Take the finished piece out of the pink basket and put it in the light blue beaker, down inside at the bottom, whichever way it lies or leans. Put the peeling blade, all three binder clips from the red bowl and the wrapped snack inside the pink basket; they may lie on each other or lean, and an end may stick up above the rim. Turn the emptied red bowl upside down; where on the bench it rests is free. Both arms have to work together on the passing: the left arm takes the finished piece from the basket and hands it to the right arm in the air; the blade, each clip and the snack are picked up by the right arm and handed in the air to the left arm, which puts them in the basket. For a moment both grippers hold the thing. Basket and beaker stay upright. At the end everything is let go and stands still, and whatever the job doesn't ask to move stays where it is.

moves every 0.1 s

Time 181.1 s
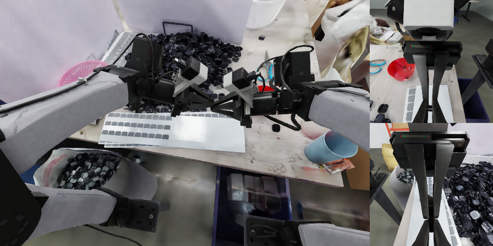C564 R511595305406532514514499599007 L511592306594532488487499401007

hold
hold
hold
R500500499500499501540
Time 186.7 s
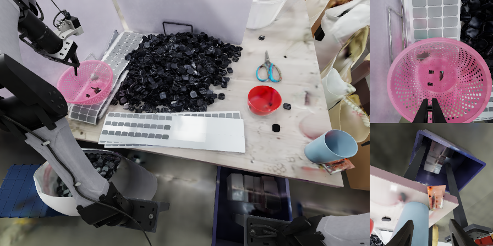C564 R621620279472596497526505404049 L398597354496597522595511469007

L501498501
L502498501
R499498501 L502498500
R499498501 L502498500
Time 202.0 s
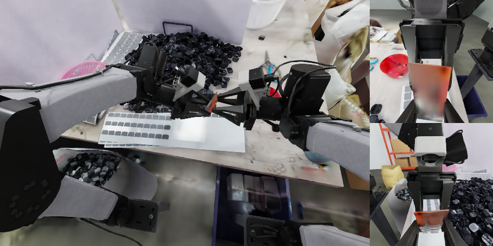C564 R512590305402510520520501598034 L510599306593531481480498402034

hold
hold
hold
L500500501500500500507
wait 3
R500500500500500500514
R500500500500500500513
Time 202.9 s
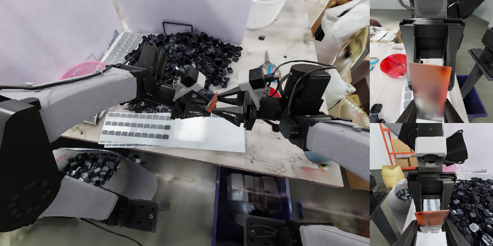C564 R512590305402510520520501598042 L510599306593532481480498402034

R500500500500500500508
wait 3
R500502499
R499504497499500500500
R506508495499500498500 L493497502
R513512493499501496500 L486495503
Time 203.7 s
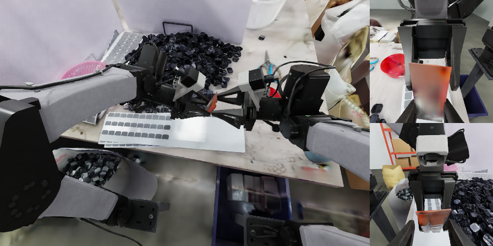C564 R513591304402511519519501598046 L509599306593532481480499402034

R524516495489503486500 L465494511495497508500
R533518498479505477500 L444496518490494515500
R535521501464510471500 L427504521483489524500
R536536498447516467500 L419514514476487531500
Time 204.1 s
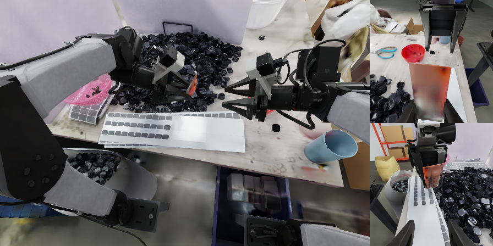C564 R521589310407528524527507596046 L493593318590543491492497400034

R537542499442522465500 L417518507472484534500
R538540500447525464500 L417516506471482534500
R538537500454528466500 L417515507472479533500
R539533503459531466500 L416516509472476532500
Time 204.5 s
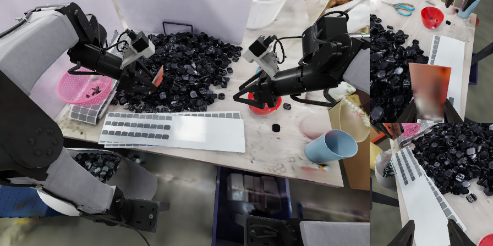C564 R531595317428565525554530579046 L467594326574568501517483403034

R538530505463534466500 L416517511473472531500
R537527508467535466500 L416517512475469530500
R538524509472538466500 L416516513478467528500
R540523509476540465500 L415515514480465527500
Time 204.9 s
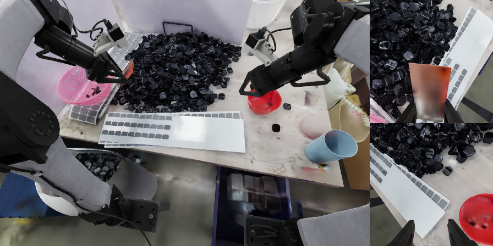C564 R538599324459588523582526550046 L442594334550586511550481416034

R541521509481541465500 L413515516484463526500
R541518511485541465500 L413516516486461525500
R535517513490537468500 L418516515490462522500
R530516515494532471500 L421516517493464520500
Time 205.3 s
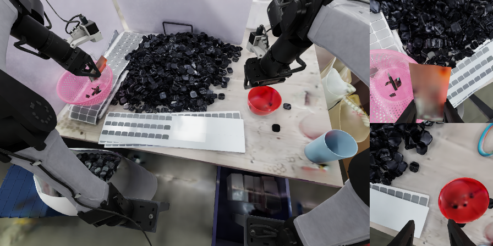C564 R545603330492598521598504518046 L418594340524595517579491440034

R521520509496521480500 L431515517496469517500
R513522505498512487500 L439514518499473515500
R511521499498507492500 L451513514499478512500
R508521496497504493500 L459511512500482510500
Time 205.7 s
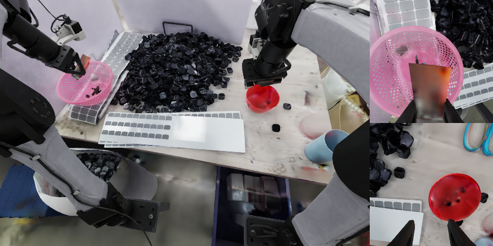C564 R546607332502598519600496508046 L404595344508597521592501460034

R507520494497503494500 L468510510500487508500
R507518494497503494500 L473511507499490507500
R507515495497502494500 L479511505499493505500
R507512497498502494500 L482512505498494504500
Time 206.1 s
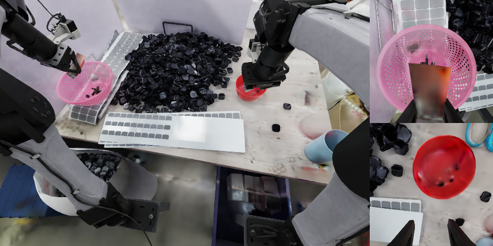C564 R547609331503598517600496508046 L400595345503597522594505466034

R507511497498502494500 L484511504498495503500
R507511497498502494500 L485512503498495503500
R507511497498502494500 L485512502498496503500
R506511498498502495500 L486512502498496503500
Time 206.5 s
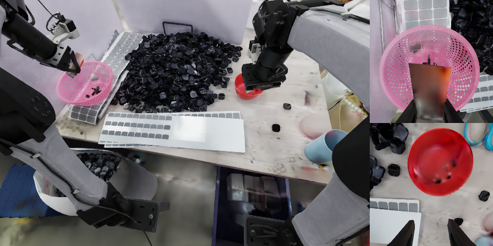C564 R547611331505599516600494507046 L399595346501597523594507468034

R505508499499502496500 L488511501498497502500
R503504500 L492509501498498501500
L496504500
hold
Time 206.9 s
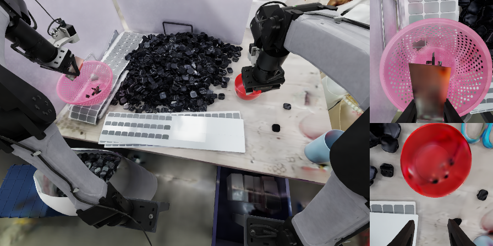C564 R549613331509598516599490506046 L396599346499598520595507470034

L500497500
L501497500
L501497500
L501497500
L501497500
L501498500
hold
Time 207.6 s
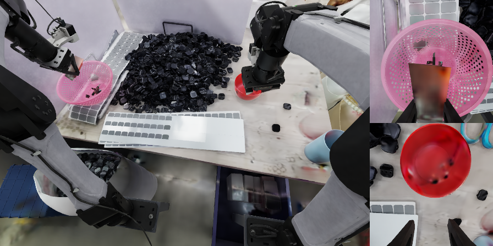C564 R548613331509598516599490506046 L396598346499598520595507470034

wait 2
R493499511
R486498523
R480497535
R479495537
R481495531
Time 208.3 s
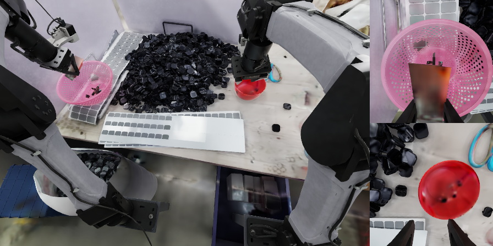C564 R541612344507598520599491507046 L396598346499598520595507470034

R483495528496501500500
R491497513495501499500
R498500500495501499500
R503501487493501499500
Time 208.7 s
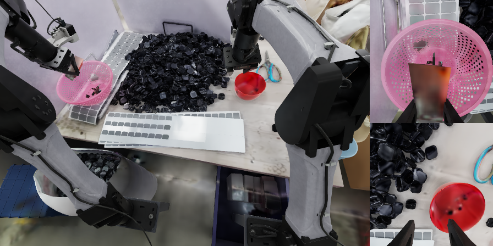C564 R537612351507598520599492507046 L396598346499598520595507470034

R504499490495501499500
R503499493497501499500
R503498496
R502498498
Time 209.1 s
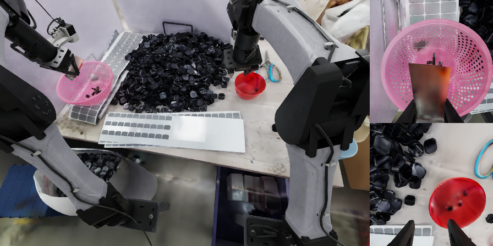C564 R537612349508598517599491507046 L396598346499598520595507470034

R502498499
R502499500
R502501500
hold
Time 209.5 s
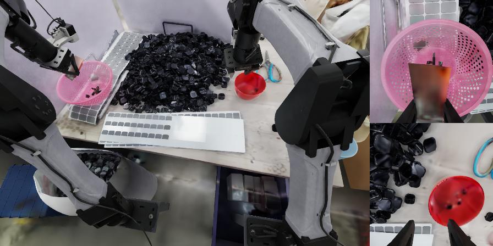C564 R537611349508598516599491506046 L396598346499598520595507470034

hold
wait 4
R497504512508500502476 L499509501499500499500
R494508523516500503476 L498520502496500499500
R496519513513499502487 L496537505494500498500
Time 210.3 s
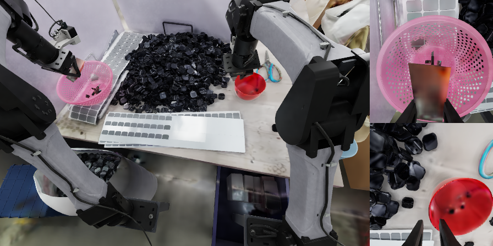C564 R538619349508598515599490506023 L397600345500598519595506470034

R498514504511499502500 L493552509493500497500
R500502502508500502500 L492561511494500497500
R501497501505500501500 L492563511495500498500
R500495506504500501500 L495553506497500499500
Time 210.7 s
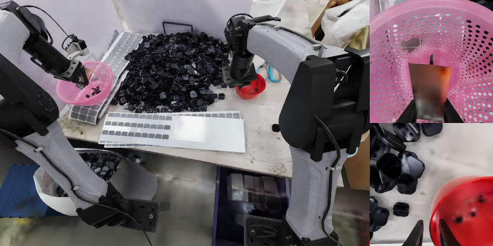C564 R538627346509599514599490506023 L396613346502599514595502469034

R500500504502500501500 L496543503498500499500
R500502504 L499534499496500499500
R500503505 L500527495495500498500
R499503505 L500520496496500498500
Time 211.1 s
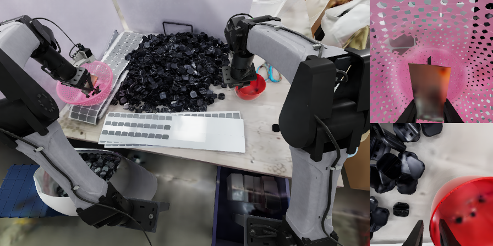C564 R538627346509599514599490506023 L396620345503599512595501469034

R499503505 L500518497496500498500
R499503505 L499515499497500499500
R499502505 L498514499497500499500
R499502505 L498514499497500499500
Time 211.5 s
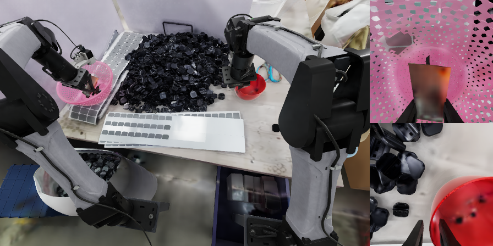C564 R538627346509599514599490506023 L397621345503599511595500469034

R499502505 L499514499497500499500
R499502504 L499514499497500499500
R499503502 L499512499497500499500
R500503500 L499507499
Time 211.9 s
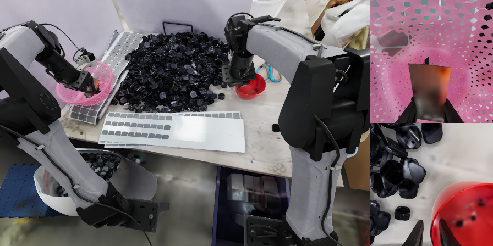C564 R538627348508598517599491506023 L397624345505600509595498469034

R500503498 L499502500
R500503497 L498499500
R500502497 L498499500
L498499501
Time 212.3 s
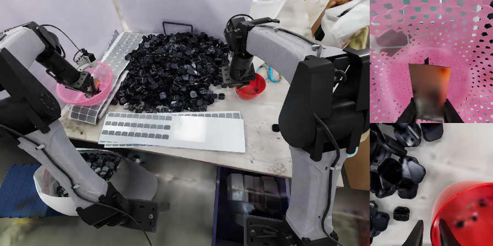C564 R538628348508598516599491506023 L397624345505600508595498470034

L499499501
L499499501
L499498502
L499498502
L499498501
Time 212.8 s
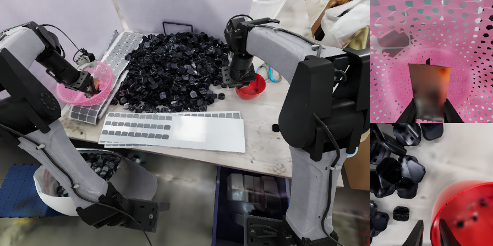C564 R538628347508598516599491506023 L396624345505600509595498470034

hold
hold
hold
R500499500500500500477 L500499500500500500514
R500499500500500500477 L500499500500500500512
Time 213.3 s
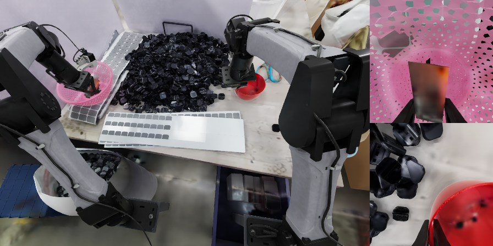C564 R538628348508598516599490506006 L396624345505600509595498470043

R500499500500500499493 L500499500500500500506
R499499500500500500495
R499499500500500500495
R499499500500500500495
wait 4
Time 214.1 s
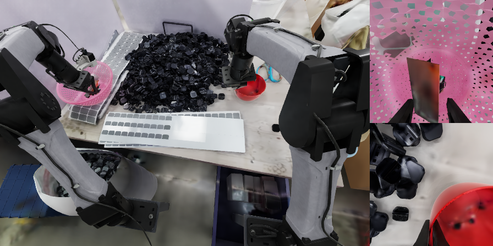C564 R538628348509598516599490506005 L396624345504600509595498470046

R499496500 L501486498504500502540
R499493500 L501471498508500503540
R499481500 L503447496514500506528
R499468501501500500495 L505421496521499508508
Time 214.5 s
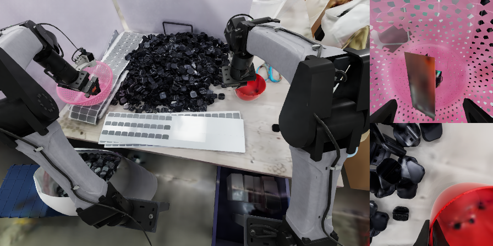C564 R538627348508598516599490506005 L397620343503599511595500470090

R499451501503500500495 L524416492522496502500
R499440500504500501495 L543426488520492494500
R498433492505501504495 L566457482511488481500
R496426487506501507495 L582481480504487472500
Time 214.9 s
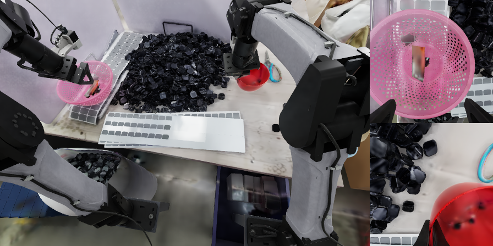C564 R537615350507598520599492506005 L406600339504596528597503478092

R490432474508504519495 L591492479500486466500
R485435467511506530495 L593492475497485464500
R480445461512508538495 L593486474497484464500
R473452468515509543495 L593481474496483464500
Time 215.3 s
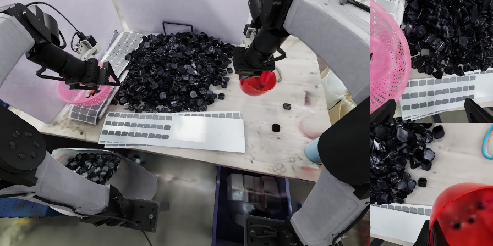C564 R537602336484596523599516500005 L431601332528593524596473491092

R467459476516509546495 L593481473495484464500
R463461479515508548495 L592482474494484463500
R463457481515507549495 L589483476493486462500
R464451482515506550495 L587482478493488460500
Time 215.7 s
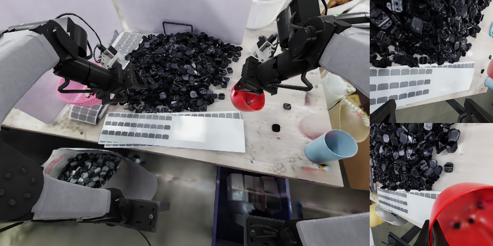C564 R531599324450581531583555490005 L457601323553583521583445509092

R465448481515505550495 L581480481495495457500
R465445479515503550495 L575478483498501454500
R468446480514501548495 L568476485502506452500
R470445480514499546495 L564473485506509450500
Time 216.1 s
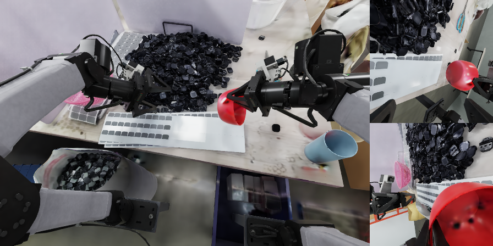C564 R524595314424551540550585486005 L477602317579558517556419517092

R476446485514498539495 L562469484510510449500
R480447487513497534495 L559464484513511448500
R485449491513497527495 L556459485515511454500
R488453492513497521495 L557457483516511458500
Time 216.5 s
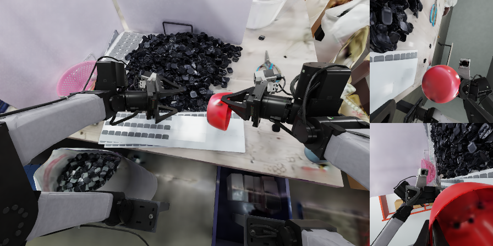C564 R519591310414527543523596486005 L488603316593532518529406516092

R490457494513496515495 L555462477514511465500
R492461494512496511495 L552470471511512471500
R493466495511496507495 L543473468509511476500
R495472495510497505495 L533471468509510480500
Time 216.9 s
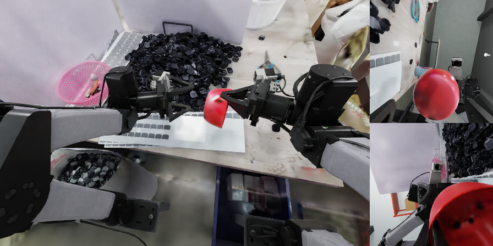C564 R518586309412515544512599489005 L498601316598513516511401511092

R495476495509497503495 L523470473509508484500
R496479495508497502495 L513472479509506489500
R496479494508497502495 L506477486509504493500
R497482495507497501495 L504484488507503495500
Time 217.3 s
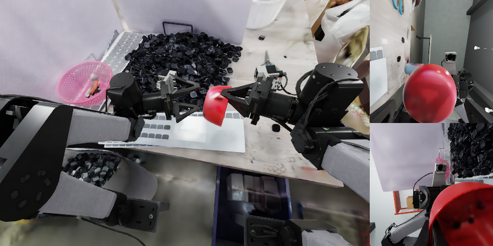C564 R518583309411512544510599493005 L502596314599503513502400506092

R497488497505498501495 L503490487505503497500
R498495499 L503493487504503498500
R499499501 L503495487503503498500
L503495489504503498500
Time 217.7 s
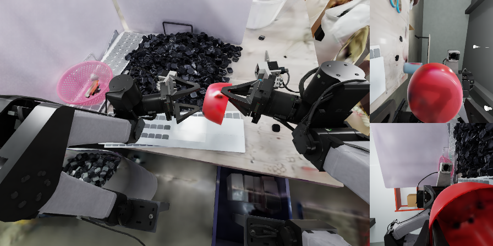C564 R518580308410509543509600497005 L502595312599502513501400505092

L502493493504502498500
L501494496503501499500
L500497497
L500499498
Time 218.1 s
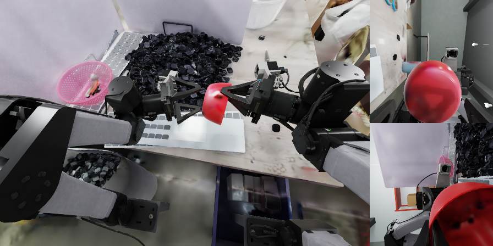C564 R517580308410509543509600497005 L503594311599501512500400503092

L500498498
L500497499
L500498499
hold
hold
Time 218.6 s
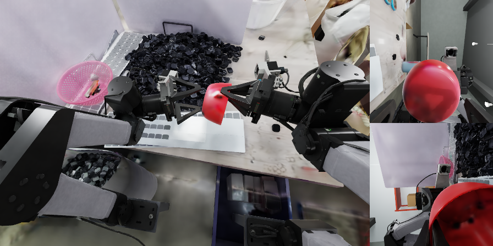C564 R517580308410509543509600497005 L503594311599500511500400502092

hold
hold
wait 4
L502500501
L504501501
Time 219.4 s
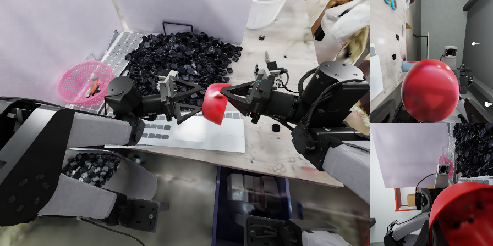C564 R517581308410510543509600497005 L503594310599500511500400502092

L507501502
L508501504
L506501506
L505501507
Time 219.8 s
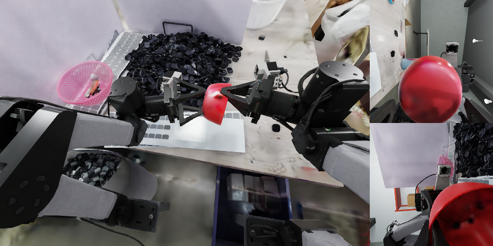C564 R517581308410510543509600497005 L505594308600500508500400502092

L505501508
L506501508500497500500
L506501509500496500500
L505501510500496500500
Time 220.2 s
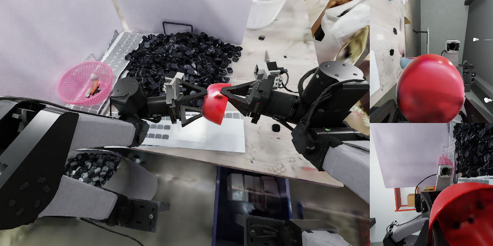C564 R517581308410510543509600497005 L507594307600500506500400502092

L504501511500496500500
L504501511500496500500
L504501511500495500500
L504501511500495500500
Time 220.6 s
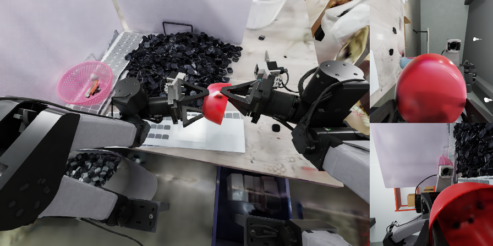C564 R517580308410509543509600497005 L508594307600500506500400502092

L503501512500495500500
L502501512500495500500
L502501512500496500500
L502501511500496500500
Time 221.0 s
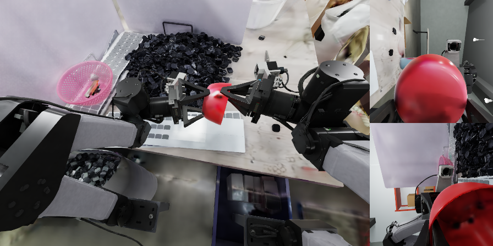C564 R517580308410509543509600497005 L508594307600500507500400502092

L501501511500496500500
L501501511500496500500
L501501509
L501502507
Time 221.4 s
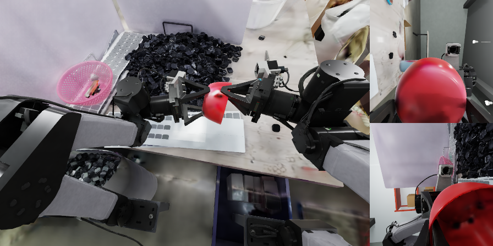C564 R518580309410509543509600497005 L509594309600500509500400502092

L501502504
R499501498 L500502503
R499501498 L500501501
R499501498
